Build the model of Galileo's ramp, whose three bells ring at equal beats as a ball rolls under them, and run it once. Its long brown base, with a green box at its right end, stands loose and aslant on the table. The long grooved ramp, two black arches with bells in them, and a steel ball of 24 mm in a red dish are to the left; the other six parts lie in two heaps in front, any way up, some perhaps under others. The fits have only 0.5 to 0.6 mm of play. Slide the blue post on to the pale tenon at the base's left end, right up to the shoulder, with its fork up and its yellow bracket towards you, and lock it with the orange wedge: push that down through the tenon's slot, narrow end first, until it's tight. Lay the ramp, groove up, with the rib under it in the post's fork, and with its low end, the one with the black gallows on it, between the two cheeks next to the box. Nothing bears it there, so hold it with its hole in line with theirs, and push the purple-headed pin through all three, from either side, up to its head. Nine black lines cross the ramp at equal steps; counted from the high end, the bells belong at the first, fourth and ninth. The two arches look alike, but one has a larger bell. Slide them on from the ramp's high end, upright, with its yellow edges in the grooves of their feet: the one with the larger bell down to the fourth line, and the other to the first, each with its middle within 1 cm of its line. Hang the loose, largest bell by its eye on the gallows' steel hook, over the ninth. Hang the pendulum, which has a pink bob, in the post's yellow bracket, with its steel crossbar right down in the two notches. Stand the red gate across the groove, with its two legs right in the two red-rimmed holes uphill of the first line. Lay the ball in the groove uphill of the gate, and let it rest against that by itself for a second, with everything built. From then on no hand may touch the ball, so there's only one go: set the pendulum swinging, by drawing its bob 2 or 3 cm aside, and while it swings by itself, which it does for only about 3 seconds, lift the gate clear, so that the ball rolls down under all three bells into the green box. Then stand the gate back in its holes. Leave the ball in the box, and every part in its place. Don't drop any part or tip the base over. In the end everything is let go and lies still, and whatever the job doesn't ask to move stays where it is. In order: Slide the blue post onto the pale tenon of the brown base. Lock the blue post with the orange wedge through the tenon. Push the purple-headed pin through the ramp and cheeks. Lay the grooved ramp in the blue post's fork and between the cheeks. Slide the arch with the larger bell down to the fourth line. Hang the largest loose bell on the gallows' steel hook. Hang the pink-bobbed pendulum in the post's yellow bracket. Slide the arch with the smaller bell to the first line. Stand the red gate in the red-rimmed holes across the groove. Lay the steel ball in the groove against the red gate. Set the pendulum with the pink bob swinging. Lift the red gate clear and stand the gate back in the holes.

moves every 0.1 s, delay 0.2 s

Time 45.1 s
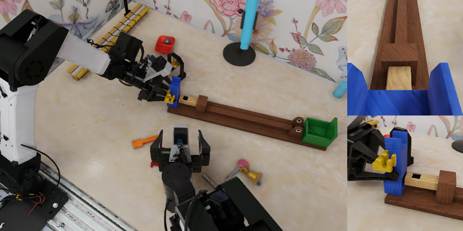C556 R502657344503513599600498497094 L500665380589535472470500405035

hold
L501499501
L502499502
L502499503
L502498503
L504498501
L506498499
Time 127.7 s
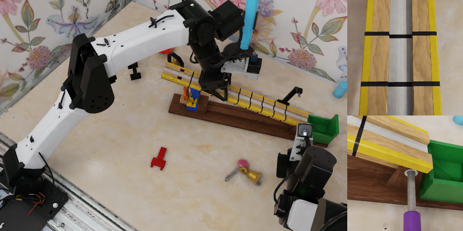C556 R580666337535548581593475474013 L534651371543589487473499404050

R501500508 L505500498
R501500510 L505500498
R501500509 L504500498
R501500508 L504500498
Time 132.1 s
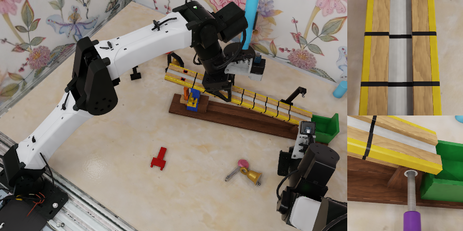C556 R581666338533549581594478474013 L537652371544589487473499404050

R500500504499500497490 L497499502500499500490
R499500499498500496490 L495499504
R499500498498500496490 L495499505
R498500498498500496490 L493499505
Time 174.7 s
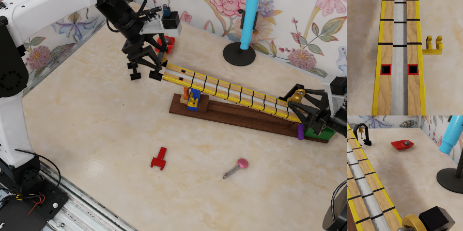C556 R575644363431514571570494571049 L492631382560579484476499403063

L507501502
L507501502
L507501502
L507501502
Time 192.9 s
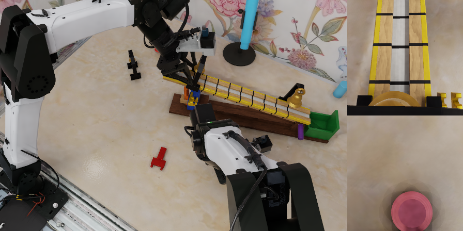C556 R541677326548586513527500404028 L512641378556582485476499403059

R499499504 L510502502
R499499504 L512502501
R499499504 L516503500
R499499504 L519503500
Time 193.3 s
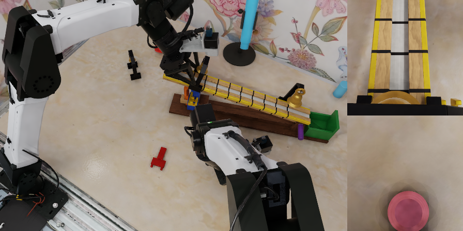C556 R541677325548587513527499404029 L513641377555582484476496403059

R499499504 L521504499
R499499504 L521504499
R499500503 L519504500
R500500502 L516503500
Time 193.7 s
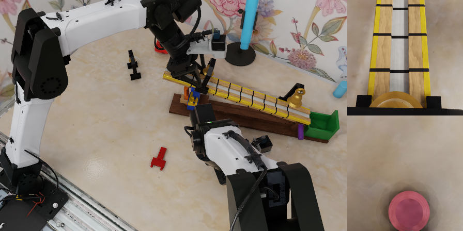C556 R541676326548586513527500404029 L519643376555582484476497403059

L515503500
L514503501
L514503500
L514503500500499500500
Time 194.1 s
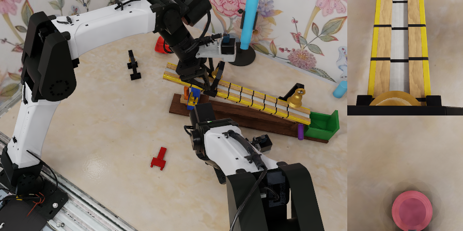C556 R540676326548586514527500404029 L524644375555582483475497403059

L513503499
L511503495
L507504493498500502500
L505504492497500502500
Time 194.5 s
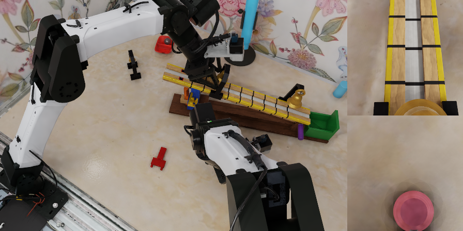C556 R540676326548586514527501404029 L529644376557581486476500403059

L504505492497500502500
L502505492497500502500
L503506491497501502500
L504506490497501502500
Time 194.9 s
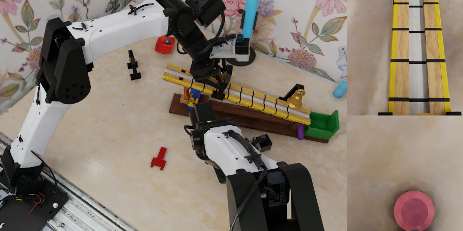C556 R540676326548586514527501404029 L532644376558581487477501403059

L503505490497502502500
L500505490497501502500
L500505490497502502500
L500505490497502502500
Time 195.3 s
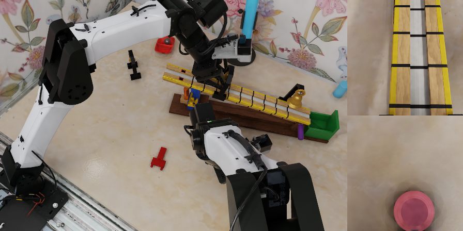C556 R540676326548586514527501404029 L533644376557581487477501403059

L500505490497502502500
L500505490497502502500
L500505491497502501500
L500504492497501501500
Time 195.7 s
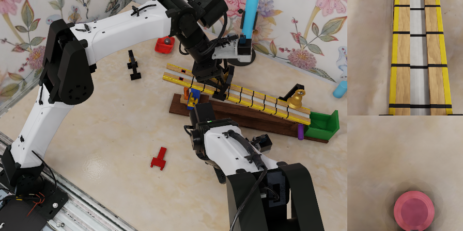C556 R540676326548586514527501404029 L533644376557581487477500403059

L500504493
L500504493
L500503494
L500503494
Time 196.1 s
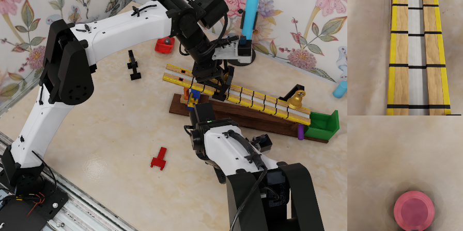C556 R540676326548586514527501404029 L532644375557581486477500403059

L500503495
L500503495
L500503495
L500503495
L500503496
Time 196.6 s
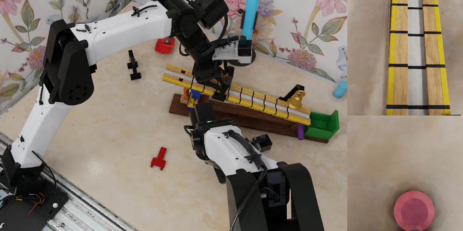C556 R540676326548586514527501404029 L532645375557581486477499403059

L500502496
L500502496
L500502496
L500502496
L500502496
L500502496
L500502496
R498493496498500500500 L497501499
R497485491497500499500 L494501501501501500500
R491478491496499502500 L492500502
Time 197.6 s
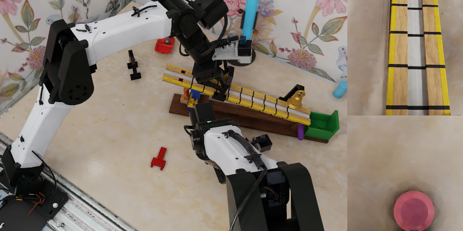C556 R540676326548586514527500404029 L533645375557581486477498403059

R486473491497498505500 L490500502
R494470495498499510527 L489499504
R503469497498501515527 L486498504502501502500
R510472499498502516514 L484497505502501503500
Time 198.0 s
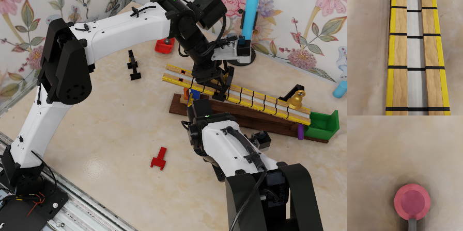C556 R538672326547588512529498404042 L533645375559579485477498403059

R515477499498502514500 L482496505503501503500
R507485496498500510500 L484492505503500502500
R498489494491477505500 L482492506503500502500
R494490495484455500500 L479490506502499503500
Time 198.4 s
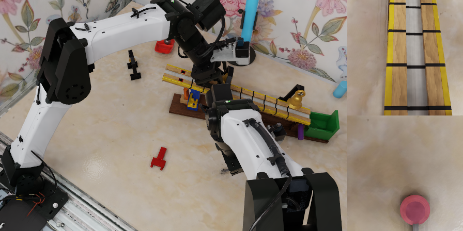C556 R544666328537593509523500403055 L532647375559579485476499403059

R494490496479438497500 L478489508503499503500
R495489497476430496500 L477488509503498502500
R496489497479439496500 L475488507502498503500
R496489497484450498500 L474488504502498504500
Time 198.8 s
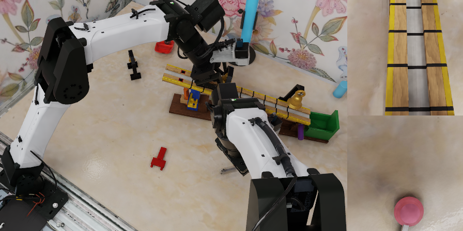C556 R544667327535593508558485420055 L532647375560579485475500403059

R496489498488460499500 L475489501501499504500
R496489498490465499500 L474489498501499505500
R496489498491468500500 L473490496500500506500
R496489498493474500500 L473491495499500506500
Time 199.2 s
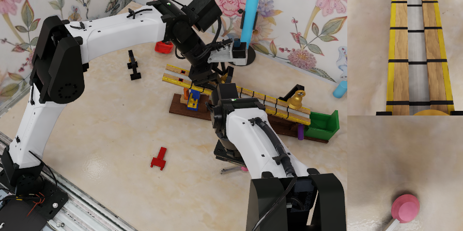C556 R544667327535593507588470463055 L531646375561578487476502403059

R496489498489461499500 L474492495499500506500
R495489498483447498500 L475493495498499506500
R496489498479435496500 L475493495498499507500
R496489498477428495500 L476493496498500507500
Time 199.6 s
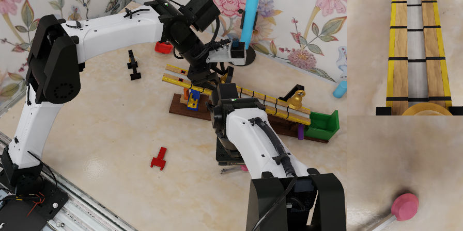C556 R543667327535594507594465499055 L531645375562578488476504403059

R496489499475425495500 L476494496498500507500
R496489498475423495500 L476493496498500507500
R496489498474423495500 L477494495497499507500
R495489498474422495500 L482496498498499505500
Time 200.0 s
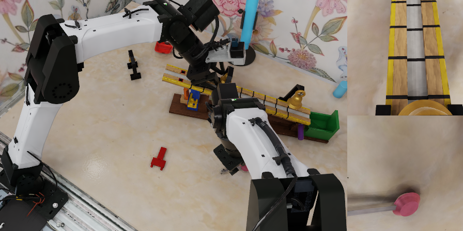C556 R543667327535593507575468558055 L530645375561578488475504403059

R495489499474422495500 L492495505
R495489499474422495500 L500495509503498498500
R496489499482444497500 L504495510503498497500
R496489499490465500500 L504496510503498497500
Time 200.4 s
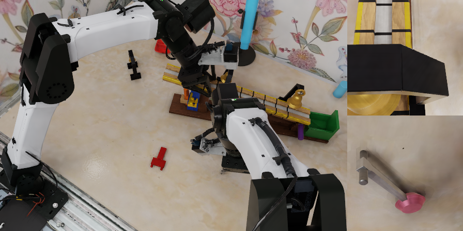C556 R543667327535593506513488598055 L523645371554582482474496403059

R496489499496482501500 L504495510503498497500
R495489499499491502500 L504496509503499497500
R495489499501495503500 L504496506503499498500
R496489499502497503500 L504497504
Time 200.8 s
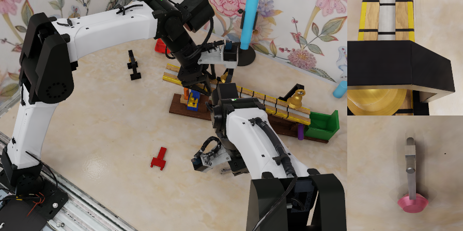C556 R543667327535593507477502597055 L524645372555582484475498403059

R496491498502498503500 L503498502
R496494498 L502498501
R497500497 L502498500
R499504496 L501498500
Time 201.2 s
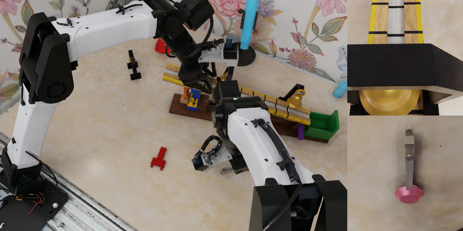C556 R542664327534593510474499597055 L524644373556582485475499403059

R500504496 L501498499
R500504496 L501498499
R500504496 L501498499
R500503497 L501498500
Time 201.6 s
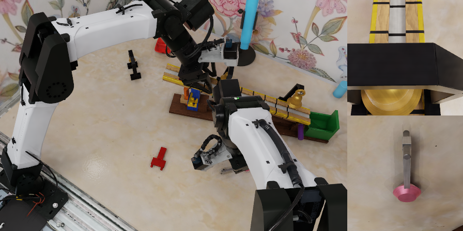C556 R542663327533594511474498596055 L524645373556582486475500403059

R501502498
hold
hold
hold
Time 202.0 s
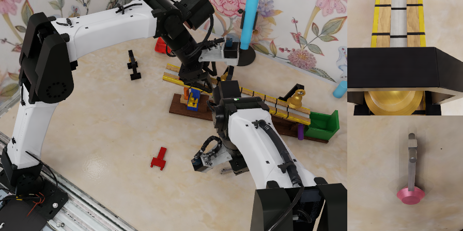C556 R542664327533594509474500596055 L524644373556581486475500403059

hold
R503511505501499500500 L501501499
R505520509 L503501500
R507527510 L504502500
R509530511 L505503500
R510530508 L505507498
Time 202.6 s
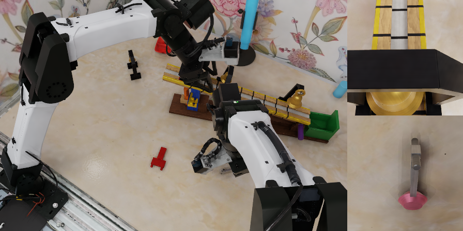C556 R542667327533594510474499596055 L525643374557581487475501403059

R509527506500499500500 L506509497498499502500
R507521506 L507512497497499503500
R505517505500499500500 L507514497497499503500
R504513505 L507518497497499504500
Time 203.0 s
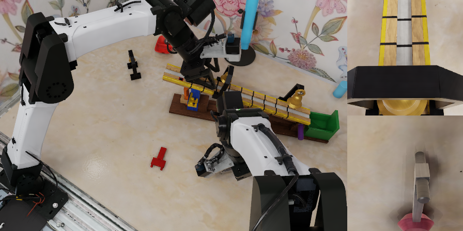C556 R545674327533594509474500597055 L526640374559580488476503403059

R502510504 L506523496496499505500
R502509504 L506524496496499505500
R502509503 L506523496496499505500
R502509502 L506522497496499505500
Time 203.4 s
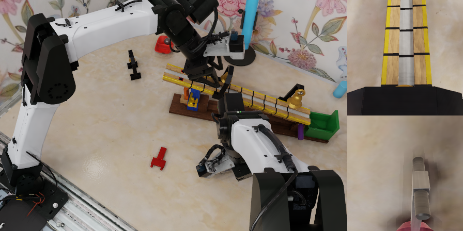C556 R545675327533594510474499597055 L528639374560579488476504403059

R502509502 L507521498496499504500
R502507502 L506522497496500505500
R501504501 L506523496496500505500
L506523496496500505500
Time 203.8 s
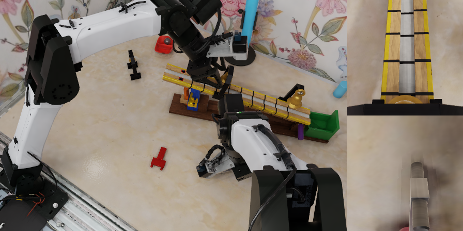C556 R545677328533594509473500596055 L530640374560579488476504403059

L506524495496499505500
L507523496496499505500
L507523496497500504500
L506522497497500504500
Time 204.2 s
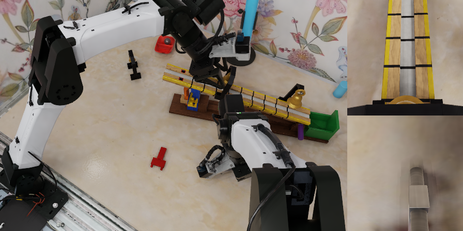C556 R546677328533594509473500596055 L531640373560579488476503403059

L504522497497500504500
L504522497497500504500
L504522497497500504500
L504522497497500504500
L504522497497500504500
L504521497497500504500
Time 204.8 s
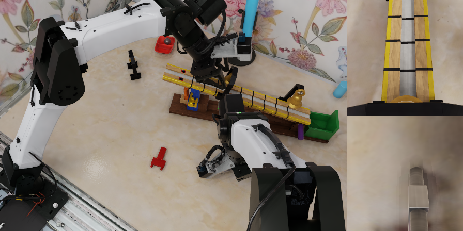C556 R546677328533594509473500596055 L532640373559580488476503403059

L504516497498500502500
L505509497
L506504497
L506503497
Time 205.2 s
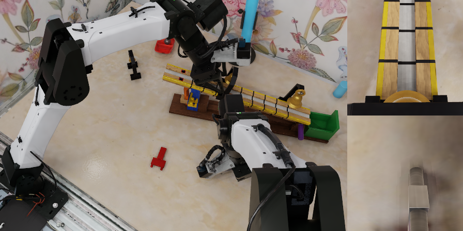C556 R546677328533594509473500596055 L531645373556582487477500403059

L505503497
L504503497
L502502497
L495500501
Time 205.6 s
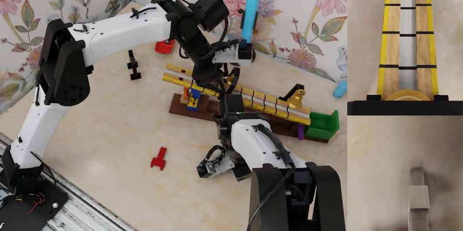C556 R546677328533594509473500596055 L534645372557581487476501403059

L491498505
L492498503
L492498503
L493498503
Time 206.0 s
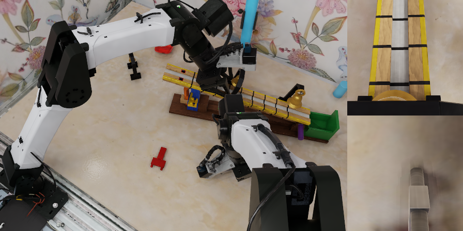C556 R546677328533594509473500596055 L535646371558581486475501403059

L494497502
L497497500
L499496499
L500495499
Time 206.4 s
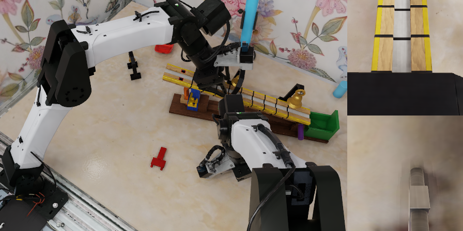C556 R546677328533594509473500596055 L533647372556582486477499403059

L501495499
L501495500
L501495500
L492487500499501500500
L483478501498501502500
L482467505500500500500
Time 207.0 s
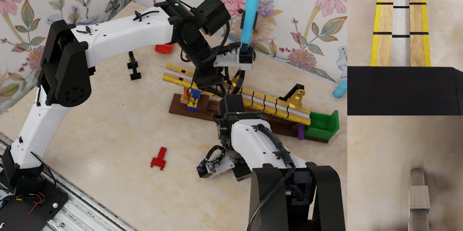C556 R546677328533594509473500596055 L533647372555582485476498403059

L485458510502500497500
L489467506503500497500
L494476502502501497500
L496487498
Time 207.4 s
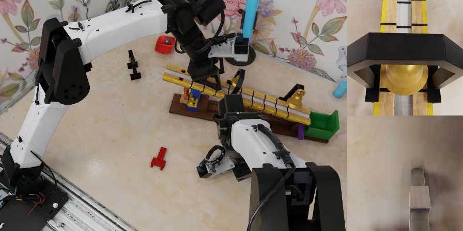C556 R546677328533594509473500596055 L529639375556582486478498403059

L498491498
L499491499
L500491500
L500491500
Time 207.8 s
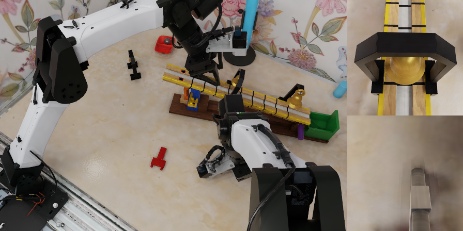C556 R546677328533594509473500596055 L528638374555582485477498403059

L500491500
L500493500
L501495501
hold
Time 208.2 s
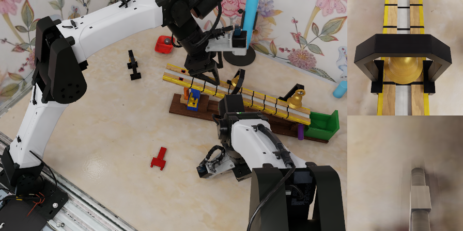C556 R546677328533594509473500596055 L527636374556582485476498403059

L501502501
L500504501
L500505500
L500505500
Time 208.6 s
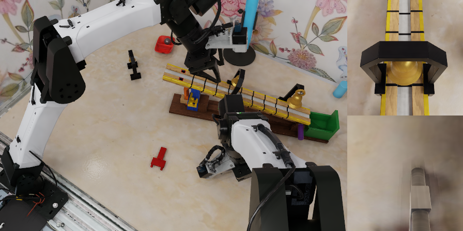C556 R546677328533594509473500596055 L528634374557581486476500403059

L500505501
L500505501
L500505501
L500504500
R500500501500500500460 L489498504499498501509
R500500500500500500460 L478492509499496501509
R500500501500500500464 L468484514499494500505
R500500501500500500471 L464472518501494498500
R500500501500500500471 L465466517502494496500
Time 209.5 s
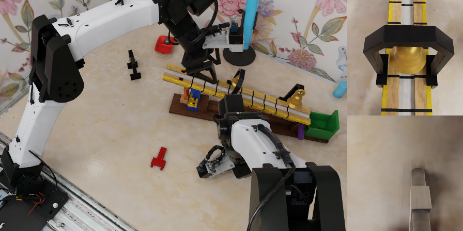C556 R546677328533594509473500596029 L524636376556582486479498402067

R500500501500500500471 L465471515502495496509
L463481514501494498509
L463487515500494498505
L462492517501494498500
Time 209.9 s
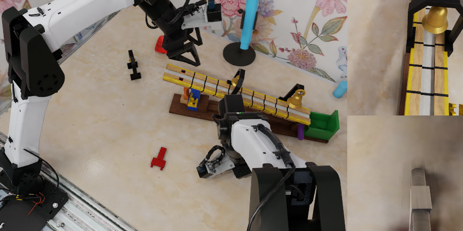C556 R546677328533594509473500596029 L511626385560580494489501401076

L463495519501494497500
L464495519502494497500
L466498520503494496512
L467502520504494496512
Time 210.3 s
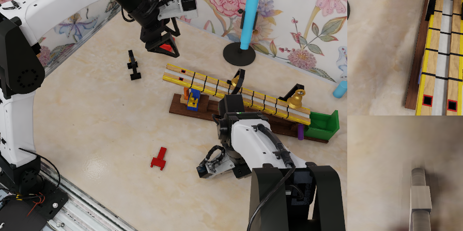C556 R546677328533594509473500596029 L498626392561579498498500400076

L467505520504494496506
L480501514504497497500
L481504514504497497500
L480508514504497496500
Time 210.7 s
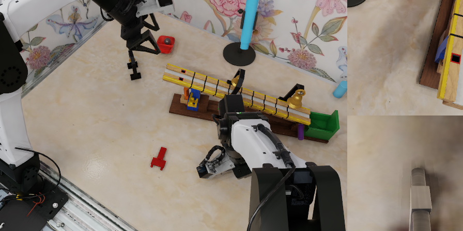C556 R545677328533594509473500596029 L485629399562579505507500400087

L473515515503496497500
L479508514503497497500
L481509515504497497500
L482512514504497497500
